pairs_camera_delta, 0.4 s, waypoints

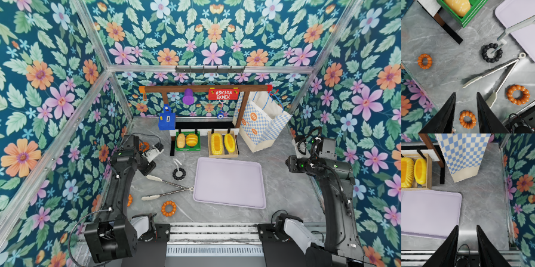R 400 129 730, -1 8 100, 100 1 1, 33. L -240 151 807, 16 25 95, 72 63 -29, 35. Camera 901, 1 -63 -78

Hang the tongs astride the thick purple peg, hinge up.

R: position x=+0 y=+0 z=+0 rotation rx=-0.1 ry=-0.1 rz=+0.0 grip=-1 | L: position x=-16 y=+103 z=-10 rotation rx=-11.7 ry=+10.7 rz=+21.5 grip=-1
